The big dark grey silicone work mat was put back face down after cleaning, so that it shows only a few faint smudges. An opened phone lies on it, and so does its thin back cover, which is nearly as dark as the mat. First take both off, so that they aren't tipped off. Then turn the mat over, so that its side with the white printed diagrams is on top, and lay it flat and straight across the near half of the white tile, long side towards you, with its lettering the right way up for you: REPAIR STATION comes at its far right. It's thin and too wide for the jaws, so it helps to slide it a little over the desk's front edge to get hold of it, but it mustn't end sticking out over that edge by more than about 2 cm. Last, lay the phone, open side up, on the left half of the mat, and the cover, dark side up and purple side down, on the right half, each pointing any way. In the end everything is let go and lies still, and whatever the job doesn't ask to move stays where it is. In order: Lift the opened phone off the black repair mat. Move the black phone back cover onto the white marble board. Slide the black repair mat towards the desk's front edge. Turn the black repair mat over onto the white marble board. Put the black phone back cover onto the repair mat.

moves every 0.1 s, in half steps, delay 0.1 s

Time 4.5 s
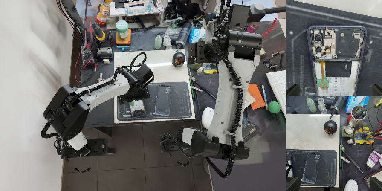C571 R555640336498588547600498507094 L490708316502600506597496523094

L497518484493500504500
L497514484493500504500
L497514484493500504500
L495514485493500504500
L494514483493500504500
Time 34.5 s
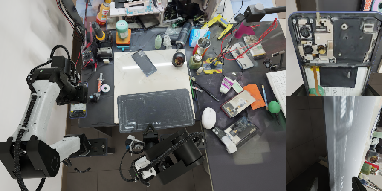C571 R509715280499555584495416555047 L430687306500600500600500507074

R480492531512492508500
R481492528514492507500
R482490524513492505500
R483488518513494505500
R483486516511494506500
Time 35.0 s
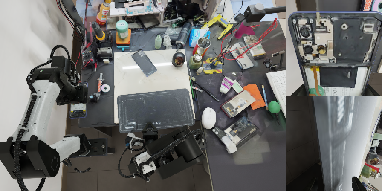C571 R509716283498555583495417555047 L430687306500600500600500507074

R485486515512494508500
R485486515512496508500
R487488515514496507500
R489488516513496505500
R489488516513496505500
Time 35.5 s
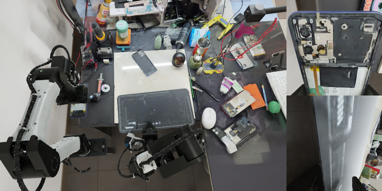C571 R508716283497556583495417555047 L430687306500600500600500507074

R489488516513496505500
R489488516513496505500
R489488516513496505500
R489488516513496505500
R489488516513496505500
R489486516513496505500
R491488514513496505500
R494490511511496504500
R494494509509498502500
R495494507509498502500
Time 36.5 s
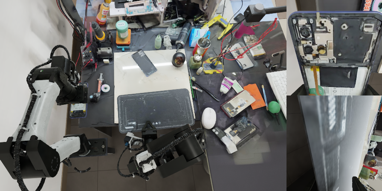C571 R507715284495553584496415553047 L430687306500600500600500507074

R495494507506498501500
R495494507506498501500
R495494507506498501500
R495494507507498503500
R495494505507498503500
R495496505506498501500
R497496505506498501500
R497498505
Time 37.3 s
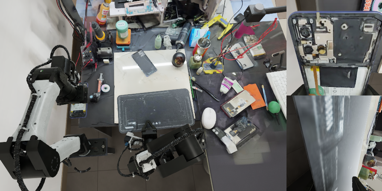C571 R507715284495552585496415552047 L430687306500600500600500507074

R500484498504496501475
R505472493504494501475
R503452495504494501477
R506434501506496499489
R507420513505498497490
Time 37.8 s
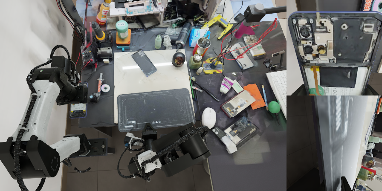C571 R507712284492553585497415553015 L430687306500600500600500507074

R504412522507498494494
R501406526507498494488
R500408533505502495491
R502440520501504496495
R503476505495504495500
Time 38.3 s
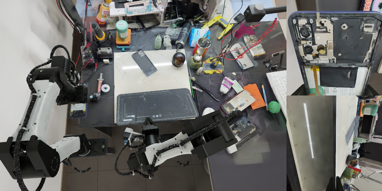C571 R506695289489548587496412548002 L430687306500600500600500507074

R503470514480504492500
R500448531465504491500
R499430543453504491499
R494428542451494488499
R487436537450486484499
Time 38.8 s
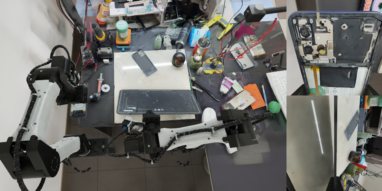C571 R508686296496563578503422563002 L430687306500600500600500507074

R481436537448482484499
R476440542449480488499
R475446548447480492499
R475462556445478493499
R471472561444478495499
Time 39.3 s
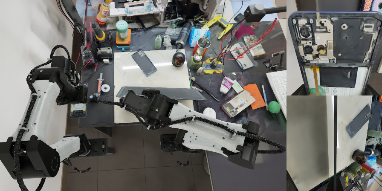C571 R509674308502584554502446584002 L430687306500600500600500507074

R471480537460478502499
R468480531464478505499
R471478528467482507499
R471474540467488507499
R476480531477490507499
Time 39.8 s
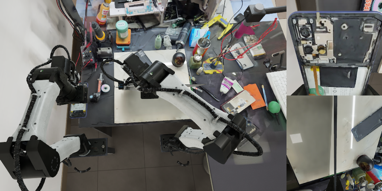C571 R508670318503595531497469595002 L430687306500600500600500507074

R477484519479490506499
R480484512479490506499
R480484520481494506499
R482486520483496507499
R482488514485496507499
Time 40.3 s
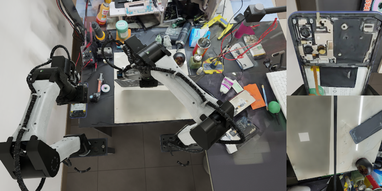C571 R507668325503598520496480598002 L430687306500600500600500507074

R484488511485496507499
R482488514485496507499
R483488516485496505499
R484490509489496506499
R484494503491496506499
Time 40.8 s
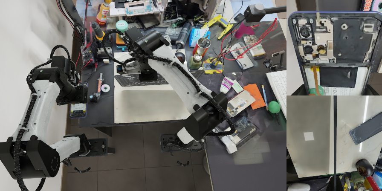C571 R506667328503599513495487599002 L430687306500600500600500507074

R485494497493498506499
R485494499493498507499
R484494501495498507499
R482494504495498507499
R482494504495498507499
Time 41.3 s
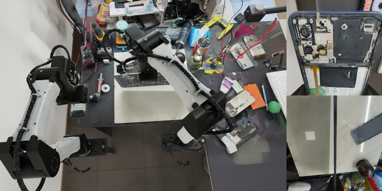C571 R506667328504599512495489599002 L430687306500600500600500507074

R482494504495500507499
R482496504497500507499
R484496503497500507499
R484496503497500507499
R484496503497500507499
R484496503497500507499
R484496503497500507499
R484496503497500507499
R488498502
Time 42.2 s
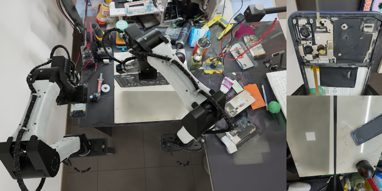C571 R505666328502599511495489599002 L430687306500600500600500507074

R494498501
R496500501
hold
hold
hold
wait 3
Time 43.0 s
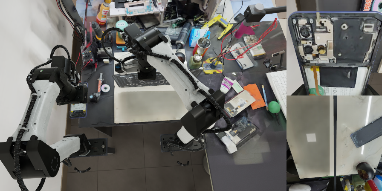C571 R504666328501599510495490599002 L430687306500600500600500507074

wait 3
R499490504501510504499
R498480511504522507499
R498470519507540513499
R499466525507556517499
R500462529504572522499
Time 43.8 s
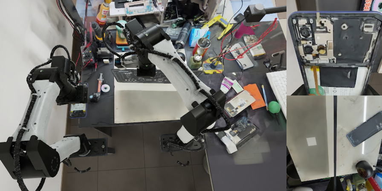C571 R504663331497599513506487599002 L430687306500600500600500507074

R497460535503582524499
R495460536502590528499
R495462534500596531499
R495466527498598531499
R497468525496600531499
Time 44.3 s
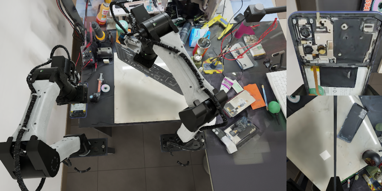C571 R504654338490597520554488583002 L430687306500600500600500507074

R500476518494600532499
R501482514492600532499
R506488507490600531499
R509490502490602531499
R511490496491602528499
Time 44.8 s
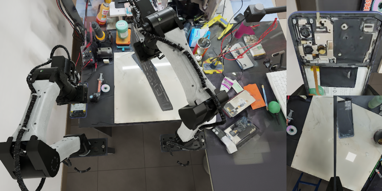C571 R505651340488597522592503538002 L430687306500600500600500507074

R516490489491602528499
R522490479491602528499
R529490472491602528499
R532486467494602530499
R532482467496602529499
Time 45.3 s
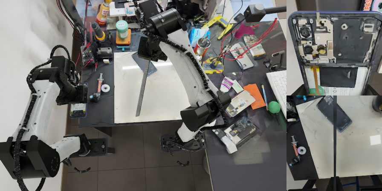C571 R508652339489597521596516478002 L430687306500600500600500507074

R533486471496602529499
R531488473496602529499
R531498480495602527499
R527504484495602526499
R527512491495598524499
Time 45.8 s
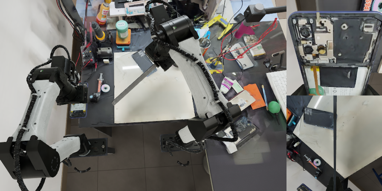C571 R515651333489597521564523426002 L430687306500600500600500507074

R526516499496592521499
R524522507499580516499
R521524514501570514499
R518528517504552509499
R516530519503538505499
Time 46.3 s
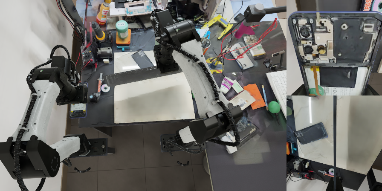C571 R520657332492598516519518403002 L430687306500600500600500507074

R512534518504524501499
R510538518504514499499
R508544519501508496499
R508546519501506496499
R506548517499506494499
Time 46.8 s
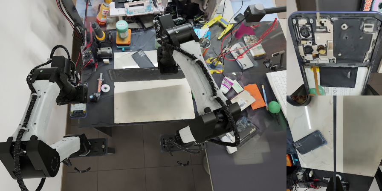C571 R522664334494599514507514401002 L430687306500600500600500507074

R503550516499504494499
R503548514498504492499
R505544513501504494499
R504536511501504494499
R506530509501504494499
